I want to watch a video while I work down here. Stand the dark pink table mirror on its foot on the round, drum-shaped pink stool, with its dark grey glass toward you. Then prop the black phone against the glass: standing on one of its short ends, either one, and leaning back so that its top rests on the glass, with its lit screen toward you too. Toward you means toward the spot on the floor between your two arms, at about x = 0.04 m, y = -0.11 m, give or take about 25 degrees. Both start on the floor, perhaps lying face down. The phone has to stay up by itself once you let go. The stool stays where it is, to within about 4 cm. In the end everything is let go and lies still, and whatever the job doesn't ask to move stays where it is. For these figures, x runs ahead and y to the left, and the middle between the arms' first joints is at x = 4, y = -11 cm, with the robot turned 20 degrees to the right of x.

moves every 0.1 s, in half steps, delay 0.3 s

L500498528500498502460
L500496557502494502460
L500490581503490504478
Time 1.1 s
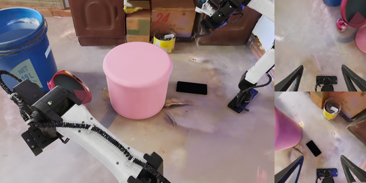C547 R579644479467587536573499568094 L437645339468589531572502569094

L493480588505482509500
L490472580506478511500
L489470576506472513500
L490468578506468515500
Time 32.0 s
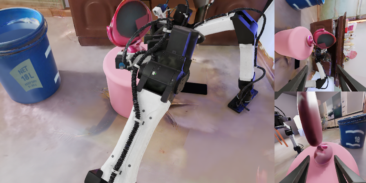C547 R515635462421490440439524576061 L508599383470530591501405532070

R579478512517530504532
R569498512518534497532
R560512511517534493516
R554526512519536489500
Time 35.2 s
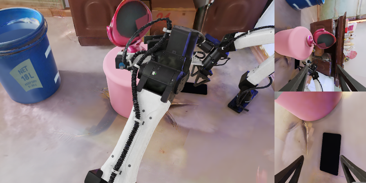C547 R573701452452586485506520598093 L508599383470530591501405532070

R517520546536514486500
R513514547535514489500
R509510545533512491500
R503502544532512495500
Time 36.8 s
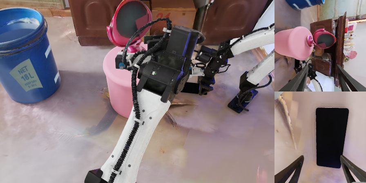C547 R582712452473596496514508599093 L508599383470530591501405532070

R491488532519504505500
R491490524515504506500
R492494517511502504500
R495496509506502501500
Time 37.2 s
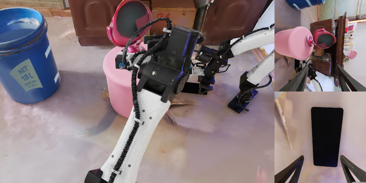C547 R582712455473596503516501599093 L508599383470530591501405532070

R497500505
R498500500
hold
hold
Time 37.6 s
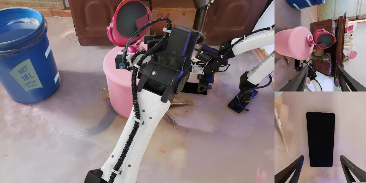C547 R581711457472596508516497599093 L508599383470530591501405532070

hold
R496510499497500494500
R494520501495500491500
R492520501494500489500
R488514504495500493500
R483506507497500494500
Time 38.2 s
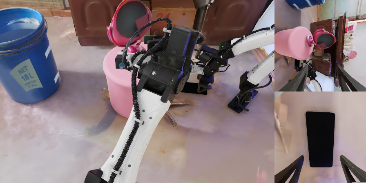C547 R582713457475597506517498599093 L508599383470530591501405532070

R481504507497500496500
R482504505497500496500
R484504504497498496500
R484506504495498495500
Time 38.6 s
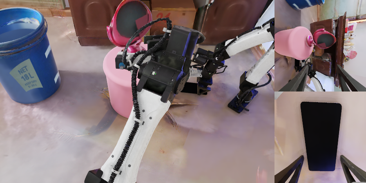C547 R582717457481598504516499599093 L508599383470530591501405532070

R486502504
R492502501
hold
hold
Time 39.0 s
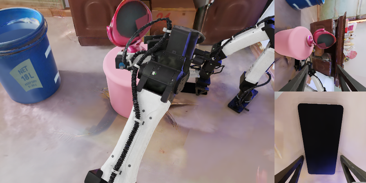C547 R580718457483598503516500599093 L508599383470530591501405532070

hold
R500502500498500498460
R500502500498498498460
R504504499499500496460
R504504499499498496460
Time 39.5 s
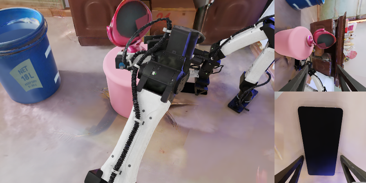C547 R579717457482598502516501599073 L508599383470530591501405532070

R504502499500498498460
R504482501
R504460499
R505430503494496499490
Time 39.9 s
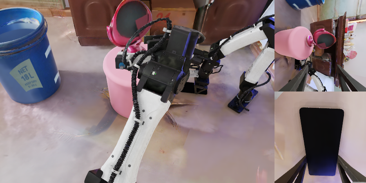C547 R579717457483598502516501599073 L508599383470530591501405532070

R505406505490494501490
R509392509487494506490
R518388497479490509490
R527390488471486510490
R530392481465484511490
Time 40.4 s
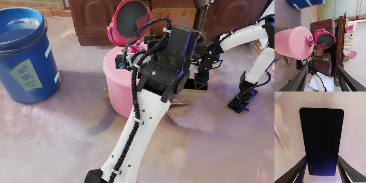C547 R578708461484599501516502599073 L508599383470530591501405532070

R524420474471484510490
R521416463472484516490 L500500502503504506524
R518408457471482523490 L502502502506506511524
R514388459470484529490 L503504504509508517513
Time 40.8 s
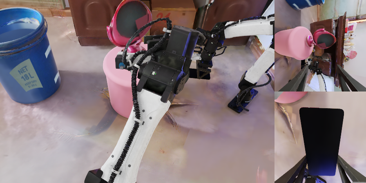C547 R580694464480598491514512598073 L508599383470530591501405532070

R509406464478488526490 L503504506508506513500
R503408451478486530490 L508502511513508518500
R501408439476486532490 L510506515516510524500
R497396442477488536490 L512510512516512526500
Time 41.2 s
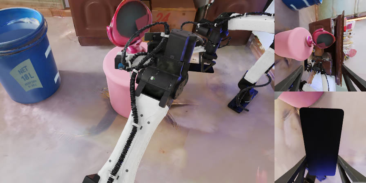C547 R581683463473594481507521597073 L508599382471526592508405529093

R486390435480486543490 L514502514519514530500
R481390424481484545490 L516498514523516529500
R480400422480484543490 L516500514521516529500
R473404417480484543490 L517500516523514529500
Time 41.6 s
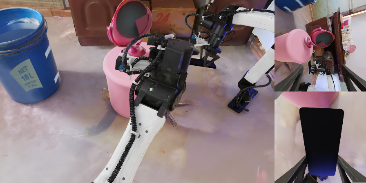C547 R580673459464590474500528596073 L508602383473518595521405524093

R466406410478482544490 L517498516525514531500
R465408412480482543490 L515500516523514529500
R459406415479482546490 L514500514523514529500
R451404418479482548490 L512498512525514531500
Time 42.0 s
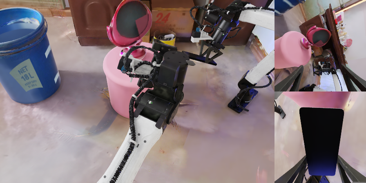C547 R576664451454582466488532594073 L511605384479506597537408514093

R450404423479484550490 L512500510525514529500
R446400421479482550490 L512500510525514531500
R446396421477480552490 L513498508527514532500
R450398425479478550490 L513498506525512531500
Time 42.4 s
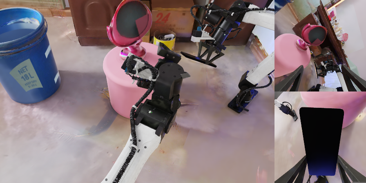C547 R570656439447572455475537590073 L513608386486494599553415502093

R448394425477476550490 L515498506525512531500
R448390425475474550490 L517498504527512532500
R451394430477474548490 L514502502525512531500
R447396431475472546490 L516506502527512532500
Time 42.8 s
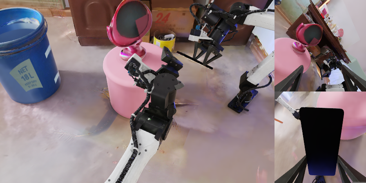C547 R564651431443563447465539585073 L515610388493485599564423493093

R445396431475468546490 L520506501527512534500
R452400438476470544490 L518506501525510531500
R452396438477466548490 L523512503525512535500
R450390437477464550490 L527522508526512537500
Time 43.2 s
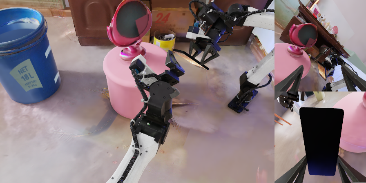C547 R556644422442552437452541578073 L518612388501475597574436482093

R459398443481466547490 L524528511519510534500
R455398446479464550490 L532536511519512536500
R454396446479460552490 L534534509522514539500
R465404453483464547490 L526532508519510532500
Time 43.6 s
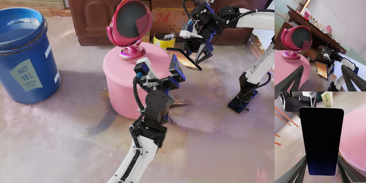C547 R547638416445540427439540568073 L521614388511466593582450473093

R467408456485462547490 L529532518517510532500
R476414459485464547490 L529524520519510530500
R474414461485462549490 L530526524516510528500
R493426467488470540490 L524516525513508520500
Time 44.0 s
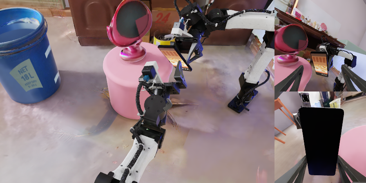C547 R537634411449529419427536558073 L525617390521461590587466465093

R508430474491476532490 L516502524510506511500
R521432479494482527490 L509490523509504505500
R523436480496484525490 L503484520508502501500
R524442482495484523490 L501484520506500501500
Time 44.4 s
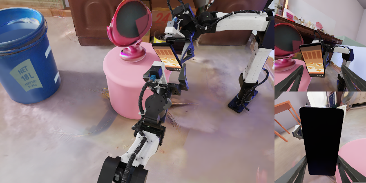C547 R531631408454520413419531550073 L530621394529460587589478460093

R522446483495486521490 L499490520
R520450485495488519490 L502492524
R517462489496490515490 L502498526
R515472494500494510490 L500502524
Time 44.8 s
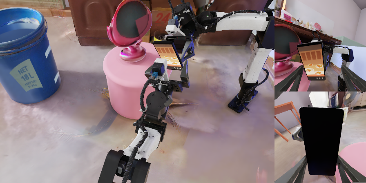C547 R532628407456517412416528547073 L531618396530457585589480459093

R512480498501498506490 L499508520
R508488501 L496510515
R506498501 L496512515
R504502501 L496512515
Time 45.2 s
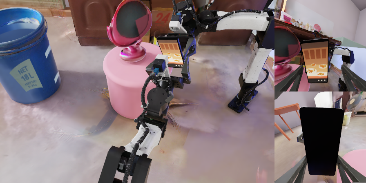C547 R533623406459513410413524543073 L531616397529456585589480459093

R502504502 L496512515
R500506502 L498510512
R500508502 L501504506
R498508502
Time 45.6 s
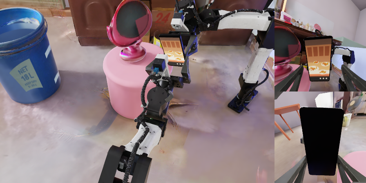C547 R534622406459513410412522542073 L531617398529456585589480459093

R498508502
R498506502
R498504502
R498504502
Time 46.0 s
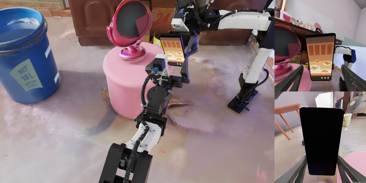C547 R534622406460513409412522542073 L531617399530457585589481459093

R496502503
R496502503
hold
L498490510504500497500
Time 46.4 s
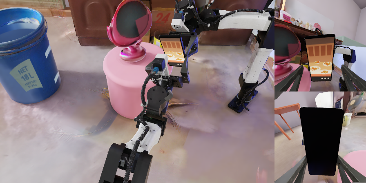C547 R534622406460513409412523542073 L531617399530457585589481459093

R496502503 L499482522507498495500
L502476530508498497500
L504476530508498497500
L503478520506498497500
L502484516
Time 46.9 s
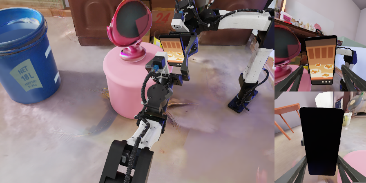C547 R534623406460514410413523543073 L532616403529455585589481459093

L500490510
L499496506
hold
hold
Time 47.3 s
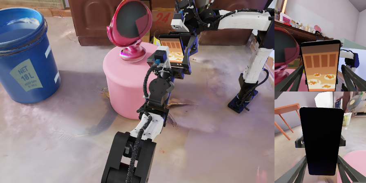C547 R534623406459514410413523543073 L533613406529453583589481459093

hold
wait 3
L498502500500500498460
L498500500500500498460
L500500500500500500460
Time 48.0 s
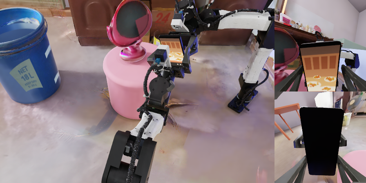C547 R534623406459514410413523543073 L533612406529453583589481459093

L502500500500500500460
L502500500500500500460
hold
hold
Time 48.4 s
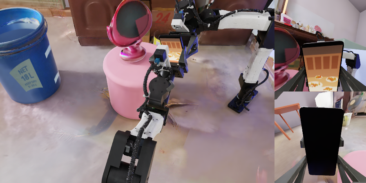C547 R534623406460514410412523543073 L532613406528453584589481459074

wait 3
R498502500500500500521
R500500500500500500521
R500502500500500500518
L499494496
L499490494
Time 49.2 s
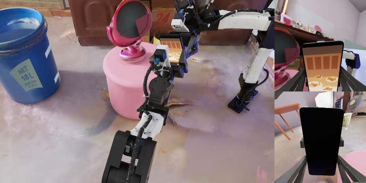C547 R534623406460514410412523543092 L532613407528453584589481460074

R500502500 L497492494
R512498527 L497492494
R524494553 L497492494
R545488570498502498500 L499492494
R565486569 L499492494
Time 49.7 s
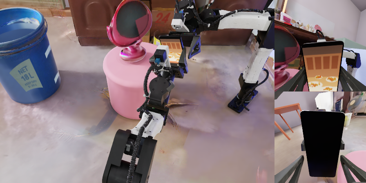C547 R534622406459514410412522543093 L532614407528454584589481460074

R579488553495494493500 L499492494
R593484539493496495500 L490492503498496500490
R603486527491498493500 L484492515492490501490
R610488522489502492500 L481490521488484502490
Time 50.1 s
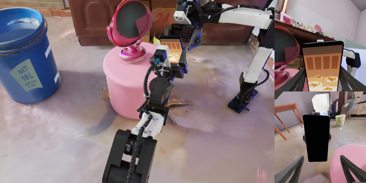C547 R538620420453515413415519549093 L532614407528454584589481460074

R584494508488498490500 L467486533480474503490
R554502496486494490500 L454486543475464506490
R530506487486490488500 L447492548467458509490
R521504489486492490500 L441500549463454512490
